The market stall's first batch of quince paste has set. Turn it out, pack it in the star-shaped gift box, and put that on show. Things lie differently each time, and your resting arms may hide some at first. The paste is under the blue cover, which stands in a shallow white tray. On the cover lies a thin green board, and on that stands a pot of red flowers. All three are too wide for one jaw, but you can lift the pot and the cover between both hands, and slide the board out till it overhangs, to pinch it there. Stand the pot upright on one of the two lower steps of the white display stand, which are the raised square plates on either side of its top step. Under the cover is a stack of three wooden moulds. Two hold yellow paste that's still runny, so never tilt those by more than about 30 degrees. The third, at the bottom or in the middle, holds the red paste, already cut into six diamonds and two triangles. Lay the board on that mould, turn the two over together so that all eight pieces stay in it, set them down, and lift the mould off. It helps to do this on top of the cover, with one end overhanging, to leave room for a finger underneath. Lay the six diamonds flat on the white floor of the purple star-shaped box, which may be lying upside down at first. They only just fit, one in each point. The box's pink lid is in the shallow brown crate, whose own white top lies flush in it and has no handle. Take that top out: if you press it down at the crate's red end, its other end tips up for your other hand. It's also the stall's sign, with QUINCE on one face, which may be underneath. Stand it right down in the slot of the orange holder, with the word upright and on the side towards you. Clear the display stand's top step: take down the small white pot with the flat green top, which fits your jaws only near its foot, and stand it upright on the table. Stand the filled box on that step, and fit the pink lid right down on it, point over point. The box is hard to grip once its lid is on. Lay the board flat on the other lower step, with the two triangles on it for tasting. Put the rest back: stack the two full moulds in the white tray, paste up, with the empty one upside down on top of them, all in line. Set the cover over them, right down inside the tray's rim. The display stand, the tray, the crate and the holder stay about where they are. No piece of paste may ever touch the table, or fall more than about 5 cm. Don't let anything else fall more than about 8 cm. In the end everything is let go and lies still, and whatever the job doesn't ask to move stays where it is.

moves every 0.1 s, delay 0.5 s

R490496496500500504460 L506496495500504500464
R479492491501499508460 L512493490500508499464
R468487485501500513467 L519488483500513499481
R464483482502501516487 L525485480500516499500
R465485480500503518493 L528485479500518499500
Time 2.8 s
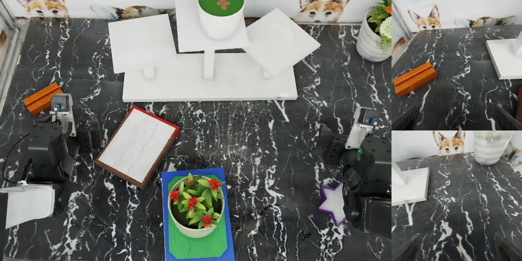C563 R580694345509544590599507487091 L421693352493541591599509504092

R479493485498504514500 L522493484499515500500
R481497483497505515500 L524497482497516500500
R478498480497505516500 L526498479497517500500
R470494476498505518500 L529494475498519499500
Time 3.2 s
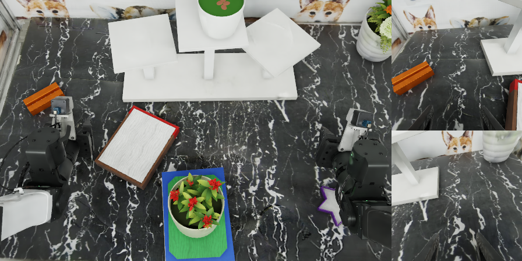C563 R572692343502543590599514491044 L423690349499541591600508498056

R480494483499505514500 L524495481499515499500
R484494483498506514500 L525497480498516499500
R483496481497507515500 L527499477498518500500
R476494477498505517500 L529496473498519500500
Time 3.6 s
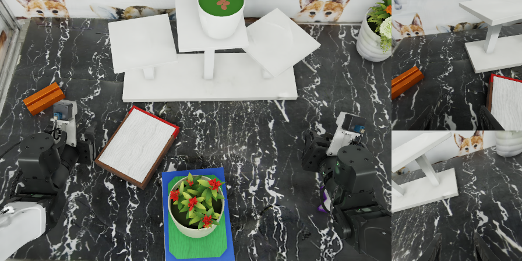C563 R560688337494543590595530492040 L430686343513540591598507483056

R474491475499505520500 L533494470499522499500
R478492474499507521500 L535495468499523499500
R484493478499508519500 L531499470498521499500
R486492478499508520500 L533499467498522499500
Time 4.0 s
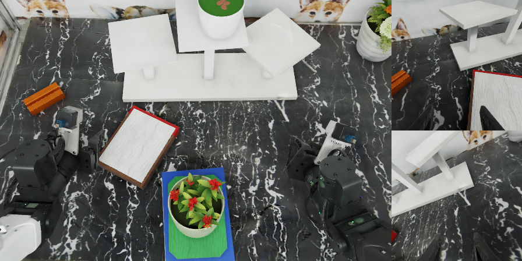C563 R550686331488542590590544492040 L436683338525540588595505470056

R487491478499508522500 L534498464498524499500
R491492482499507518500 L529499468498521499500
R491491482499507519500 L529499466498521499500
R492490482499508521500 L531499463498523499500
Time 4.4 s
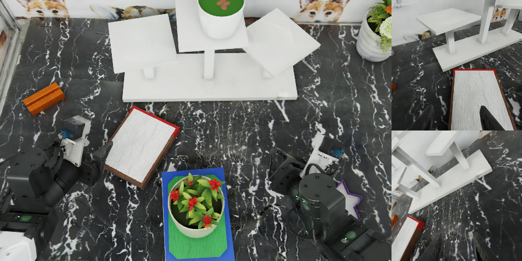C563 R537683323477539589580560494040 L444679330542537583588505453056

R494491485500507518500 L527498467498520499500
R496491485499507520500 L527496465499521498500
R497489486499507522500 L528495462499522498500
R498489488500506519500 L524495467499520498500
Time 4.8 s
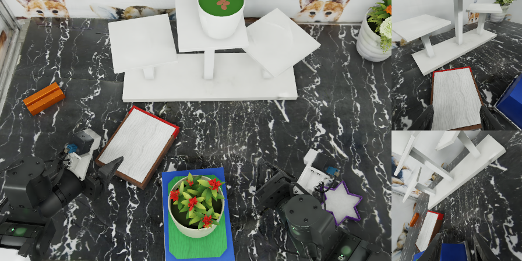C563 R531681317472535589569572493040 L450677322555536575580504440056

R497487488500505521500 L524493464500521498500
R498487488499506523500 L523490461501522497500
R499488490499505520500 L520490466501519498500
R500488491499505522500 L521488464501520497500
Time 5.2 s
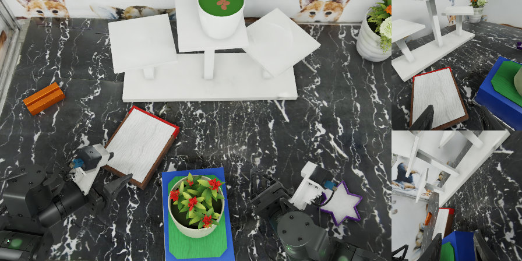C563 R526679310467531589553584490040 L459675312570535562566503425056

R501488491498505524500 L523487462501522497500
R498489488497504526500 L527485461502522496500
R496487488497504527500 L528484465503520496500
R499488494498504521500 L519487477503514497500
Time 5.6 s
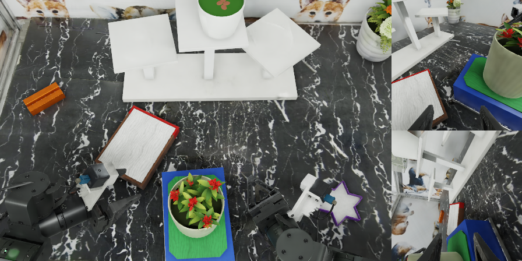C563 R523677305463527589540591489040 L464674303579534550553502415056

R498491496498504518500 L518491490502507497500
R497493496498504516500 L518493500502502497500
R495495494498503514500 L521495502502501497500
R498496497499503511500 L513497506501498498500
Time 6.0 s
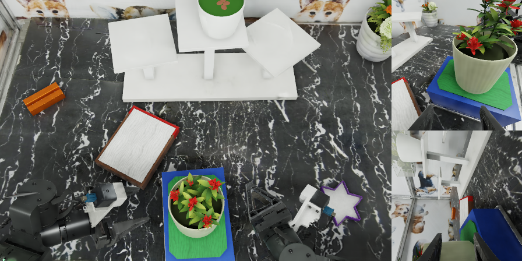C563 R521675301458521589521597487040 L471673292588533533535501406056

R497496499500504508500 L505496508502496498500
R496496500500504506500 L501494508502496498500
R494497500500503505500 L500494505502497498500
R493496500501503505500 L500496503
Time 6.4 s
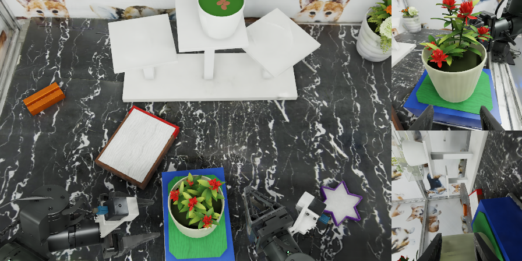C563 R518674298456516588504599484040 L478672286592532522522501403056

R493491500501503506500 L501496502
R491491500501502506500 L501497501
R492489500501502506500 L501498500
R494489501501502506500
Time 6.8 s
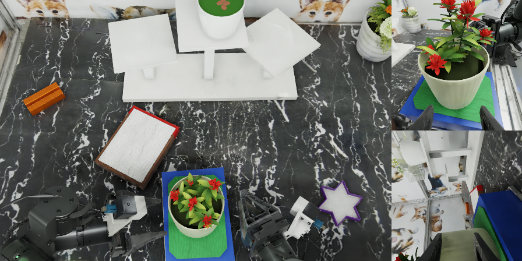C563 R516675297456515589500599484040 L479672287592531524525501403056

R496489501501502505500
R498489501501502505500
R498490501501502504500
R498491501501502503500
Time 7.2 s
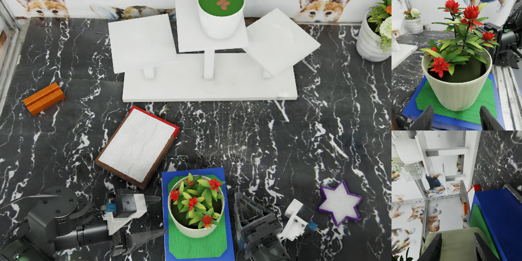C563 R514677297457515589501599483040 L480672288592530525526501404056

R498492501500502503500
R499493501500502502500
R500496501
hold
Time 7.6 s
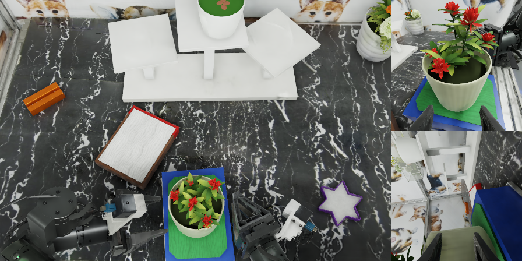C563 R513676297456514589499599484040 L480671288592530526526502404056

hold
hold
hold
hold
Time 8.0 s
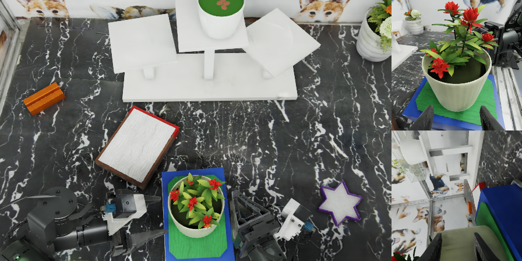C563 R512674297457512590495599484040 L480671288592530526526502404056

hold
hold
R494499502 L504499502
R489497504500501500500 L508499505
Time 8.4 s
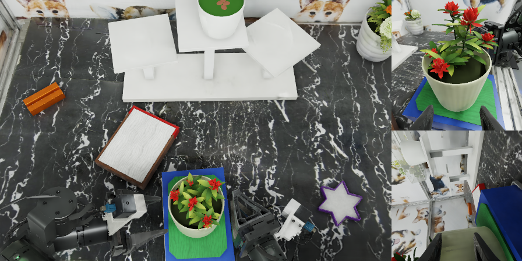C563 R513674297458513590496599484040 L480671288592530526526502404056

R485497502 L512499506
R485499499 L512497507
R486499497500498502500 L511491506501499498500
R486499495500496503500 L509487506503499497500
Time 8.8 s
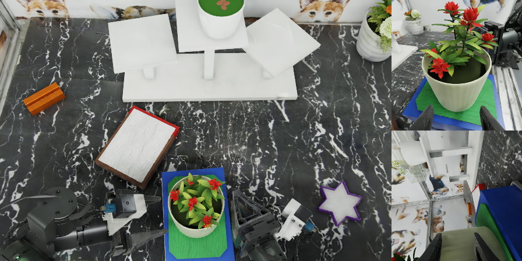C563 R513674297458513590496599484040 L480671288592530525526502403056

R484497493499493504500 L507484506503500496500
R479495490499489505500 L507482503504501495500
R478495489499488504500 L507481501504502495500
R477495489499488504500 L508479500505503494500
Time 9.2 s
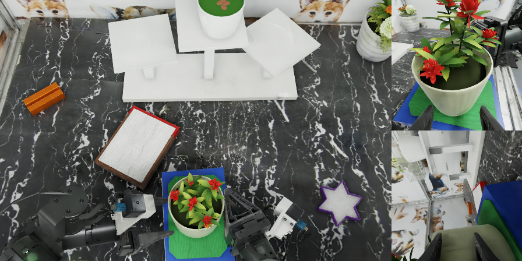C563 R509674298459513590497599484040 L483674288592532523524500403056

R479492489499489505500 L509475499506504494500
R479488489499489506500 L509472499507505493500
R479484489499489506500 L509467498507505493500
R480479489499489505500 L509462498507506493500
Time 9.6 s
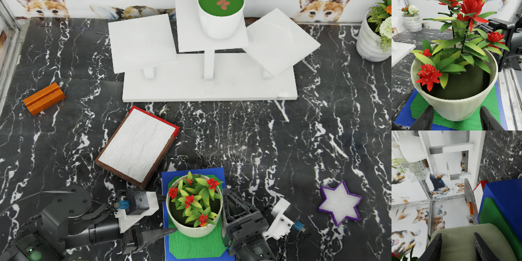C563 R508673298459512590495599484040 L484673289591532525527500404056

R480471489499489506500 L509454498507506493500
R480466489499488505500 L508449497507506494500
R479473488499488505500 L507457496506506494500
R478483488499487504500 L506467495505505495500
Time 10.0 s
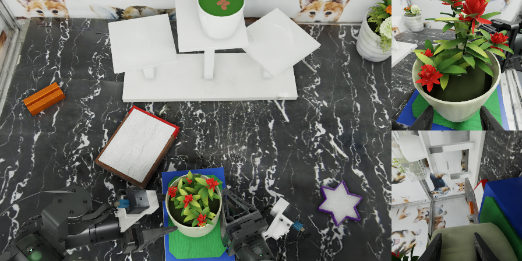C563 R507673298458512590495599484040 L484673290591532527528500404056

R478493488498487502500 L506478495504505496500
R478495487498487502500 L506480495504505496500
R478494488498487503500 L506479495504505495500
R478494488499487504500 L506478495504506495500
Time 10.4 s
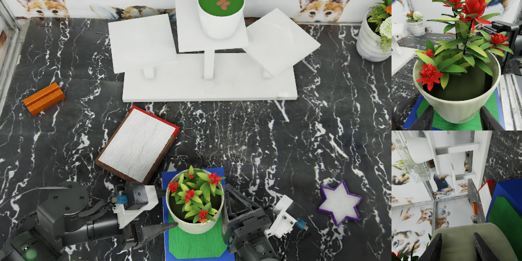C563 R508666298460511591492599485040 L484666291592530527528501404056

R478494488499487504500 L506478495505506495500
R478494488499487504500 L506478495505506495500
R479496490499485502500 L508480497504504496500
R479499491499483500500 L509482500502503496500
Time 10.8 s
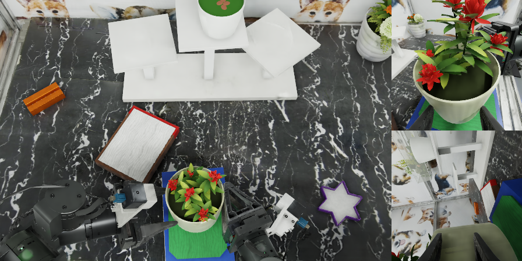C563 R508665298460511591493599485040 L484665291591530527528501404056

R481498495499481500500 L512480504503501496500
R483496496499479500500 L515477507503500495500
R486494499500478502500 L518473509504499494500
R488493500500477502500 L521469512505498493500
R489494500501477502500 L521466513506498493500
R489494500501477501500 L522465515507498492500
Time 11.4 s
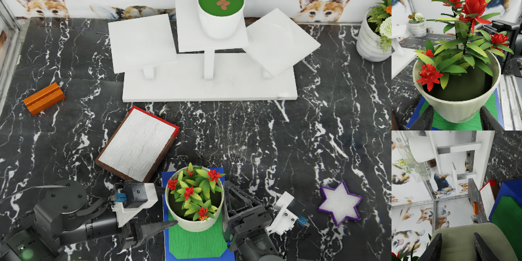C563 R508665299459512590495599484040 L484666291591531528530501404056

R488495498501478501500 L521463515507497492500
R488495498501478501500 L521464515507497491500
R487495497501477502500 L520464515507497491500
R488493497502477502500 L521462515507497491500
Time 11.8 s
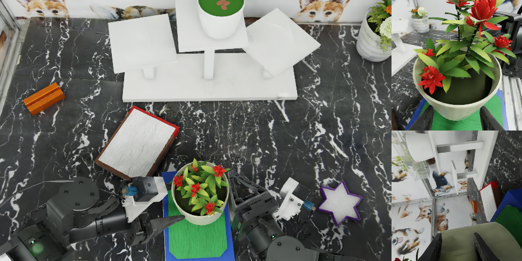C563 R511664304453513588496599483040 L488667294589534532534499406056

R488493496502478502500 L521462516507497491500
R489492495503478502500 L521462516507496491500
R489491496503478502500 L521462517507496491500
R489490496503478502500 L521461518507496490500
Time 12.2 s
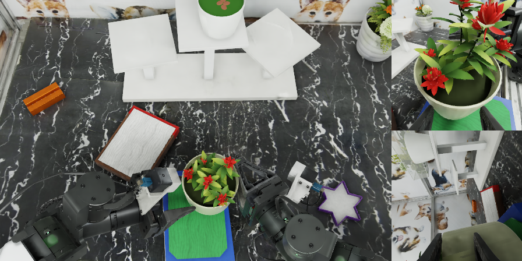C563 R514663310447514584499598483040 L492667298586535536539499408056

R490488497503478503500 L521461519507495490500
R489486498504479503500 L521460519507495490500
R489484499505479502500 L521459521507494490500
R490483500505479502500 L521459522508493490500
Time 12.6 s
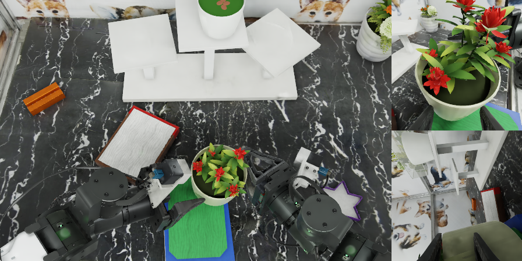C563 R517663315443515581500598482040 L496666301584536540543499410056

R491482501506479502500 L522458523508493490500
R491482501506478502500 L523458524508492490500
R491482502506478502500 L523458525507492490500
R492482502507477502500 L524458526507492490500
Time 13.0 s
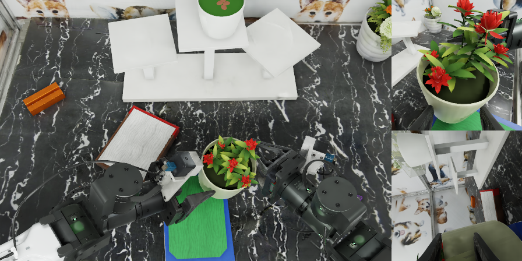C563 R521663319437516576500598480040 L500665305582536543547498412056

R493481503507477502500 L524458527507491489500
R494481503507476502500 L525458527507491489500
R495478505509475503500 L528455530508490488500
R496476506510475503500 L530452533509489488500
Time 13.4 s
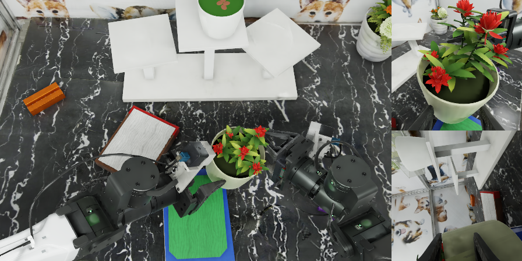C563 R524662325432517572502598478040 L505664309579537549553499415056

R497478508509474503500 L531453534508488488500
R497479507508473502500 L531455535507488489500
R498482507507472502500 L531458535506487489500
R499485507505472502500 L531462535505487490500
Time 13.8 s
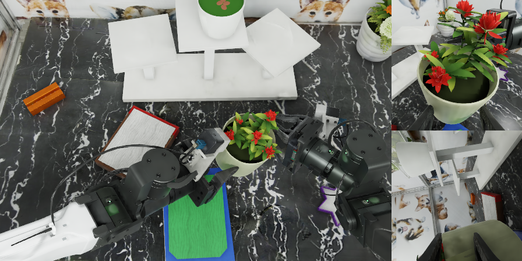C563 R529660332427517566503597477040 L510662315575537555560500420056

R500490507502471502500 L531466536505487491500
R500492507501471503500 L530469537504487492500
R499494507500473503500 L527471538504488493500
R498495507499474504500 L525473538503489493500
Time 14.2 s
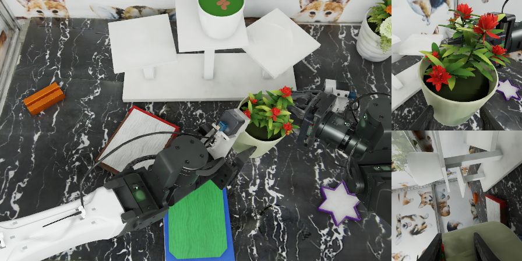C563 R535656343421514560503598481040 L518657324569534564568501427056

R497496506499475505500 L521475538503490494500
R496497506498476505500 L520477538503491494500
R495498506498478506500 L519479537503492494500
R495498507498480506500 L517480537503494494500
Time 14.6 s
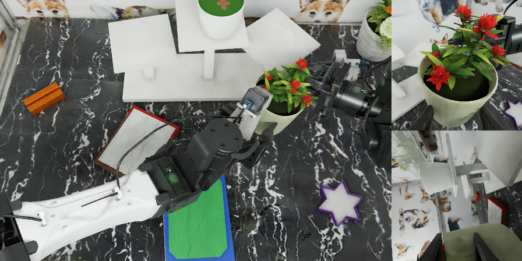C563 R541652354415513551505598483040 L527653333561531573577500436056

R494499508498481506500 L516482537503495495500
R492499509497482506500 L514483538503496495500
R491500511497483506500 L512484539503497495500
R490501511497484507500 L511487540503499496500
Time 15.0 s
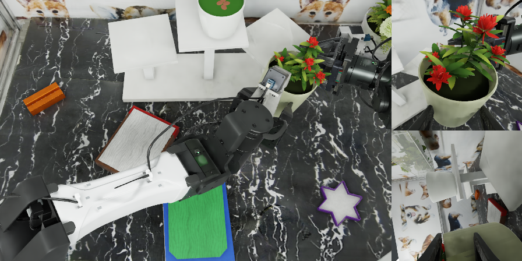C563 R546649365410513542507599484040 L534651343553531579583500444056

R486503513497485507500 L509488541503500496500
R483505515496486507500 L507490543503502496500
R482505515497486507500 L505490543503502496500
R480504515496486507500 L504490543504502496500
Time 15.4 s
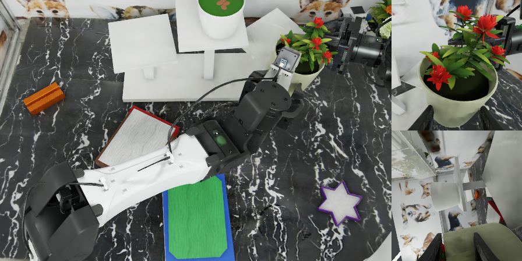C563 R548648375408514537508599485040 L538650352548531582586500449056

R480504512496486506500 L504490540504502497500
R479504509496486506500 L503489537505503497500
R479504499496487506500 L503489527505503497500
R479508494496487506500 L503492522505503497500
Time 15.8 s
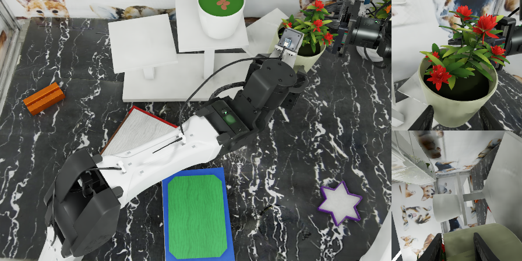C563 R550649388408513536509599486040 L540651365546531583587499451056

R479510493497487506500 L503493520505502497500
R479508492497487506500 L503491519505502496500
R479511488497487506500 L503494516505502496500
R478512485497487506500 L502494513505502496500
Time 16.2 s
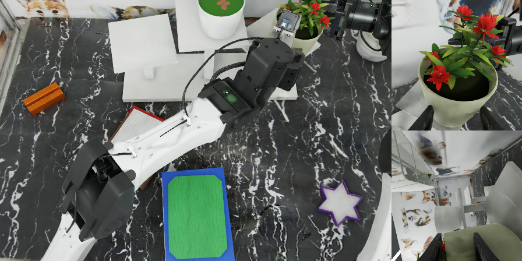C563 R550650397407513535509599487040 L541652374547531583587498451056

R478514485497487506500 L502495512506501496500
R478515484497487506500 L501498511505501497500
R479516483497488506500 L500500509504501497500
R479516482496488505500 L500500509504502497500
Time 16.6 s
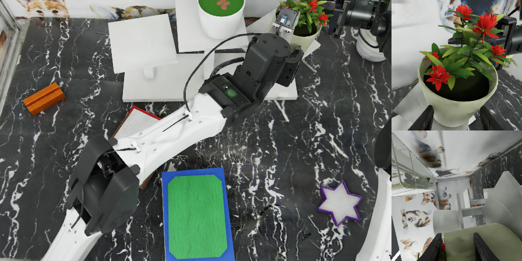C563 R551651399407513535509599487040 L541653376547531583587499451056

R479518482495488505500 L500502508504502498500
R479520482494488505500 L499502508503501498500
R479520481493488505500 L499501508503501499500
R480519481492488505500 L499500508503501499500
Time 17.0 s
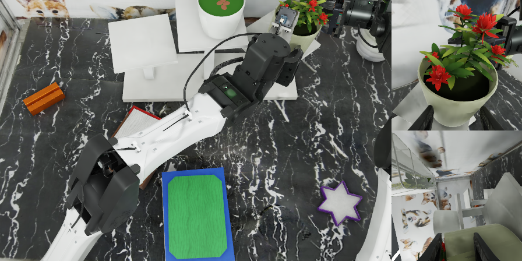C563 R550651400407512535509599488040 L541653377547530583587498451056

R480518481492488505500 L499498508503502499500
R480518481492488505500 L499498508503502499500
R480518481492488505500 L500498508503502499500
R480518481492488505500 L499498508503501499500
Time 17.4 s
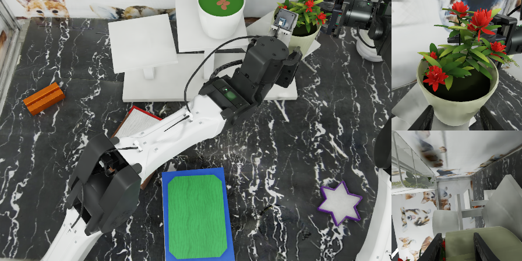C563 R550652400407511535508599491040 L541655377547530583587498451056

R480518481492488505500 L500498508503502499500
R480518481492488505500 L499498508503501499500
R485509486496491503500 L502497503502501498500
R489501490499494502500 L504497499
R489501490499494502500 L504497499
R494498495499497501500 L501498499501501499500
R499496498500499500500 L500498498500500500500
R500495499 L499499498
R502490500 L497499496
R503489501 L497498494
R504494501 L497493494
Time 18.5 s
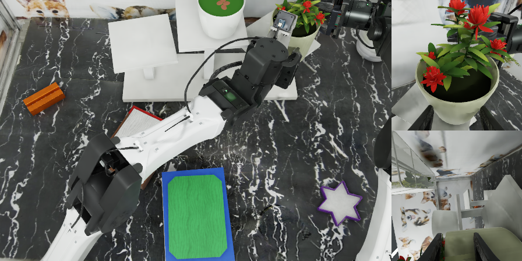C563 R550652400407511535509599491040 L541656377547529583587498451056

R505504503 L496484494502501498500
R505512505497498501500 L496478494503501497500
R505514507497498502500 L495477493503501496500
R506513507497498502500 L496478493503501496500
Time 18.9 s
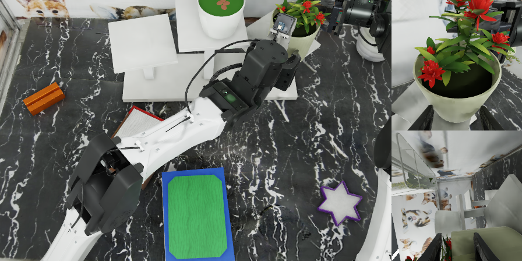C563 R550648400407512536509599491040 L541659376547531583587499451056

R506511506498498501500 L497481494503500497500
R506510504498498501500 L498482496503500497500
R505512501498498501500 L499482498503500497500
R505515500498498502500 L499483499503500497500
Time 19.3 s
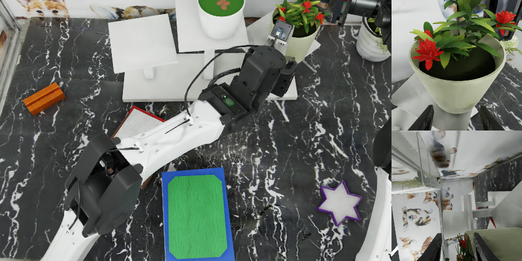C563 R550643401407511536510599493040 L540661375546534582587499451056

R505515501499498502500 L498482500503500497500
R505514501 L498482500503500497500
R504507500 L498484500502500497500
R502504500 L499489500
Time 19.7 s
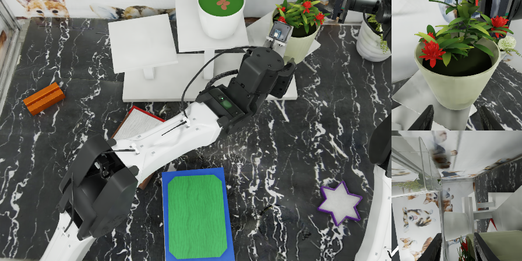C563 R551642402407512536510599493040 L539660373547533582587499451056

R500506500 L499496500
R499506501
R499505501 L500503501
R499504501 L500503501
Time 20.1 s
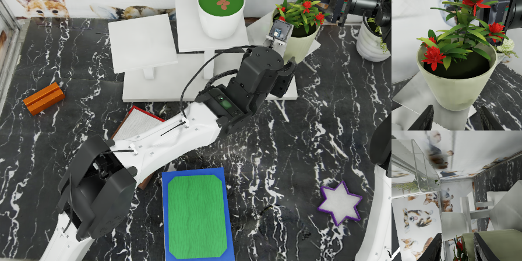C563 R552645402407511536509599491040 L539658373547531582587499451056

L500503500
L500503500
L500503500
L500503500
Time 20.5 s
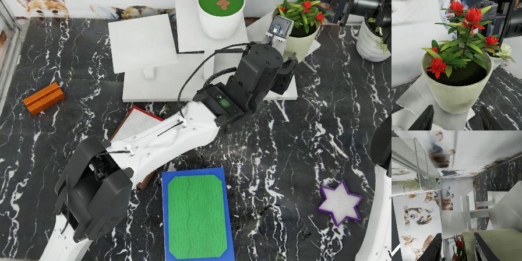C563 R552645402407510534508599493040 L539655373548529583587498451056

L500503500
L500503500
L500502500
L500502500
L500502500
L500502500
L500502500
L500502500
L500502500
L500502500
R515504503500505498500 L497494488
R529507506500509496500 L493487476
R539506505502513494500 L486483465498500500500
R545500502505514492500 L483473458498500498500
R533495499505511493500 L486473471499499497500
R522476492511508491500 L481486475495498497500
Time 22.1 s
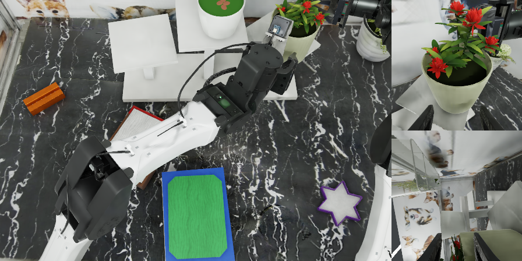C563 R552647403407510534508599491040 L538655373548530583587498451056

R516462486515506490500 L476503476490497498500
R514456482517505489500 L472517471486497499500
R513455479519505488500 L470517470486498498500
R514459477519506487500 L471513469486498497500
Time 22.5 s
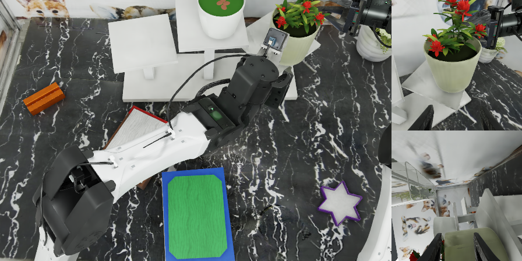C563 R565656405412516545510598485040 L534651361550533580586496449056

R514463475519506487500 L470513469486498496500
R510466482517504488500 L479508478489499497500
R507466481518504487540 L479511477489499497460
R505467479518504486540 L478514474488499498460
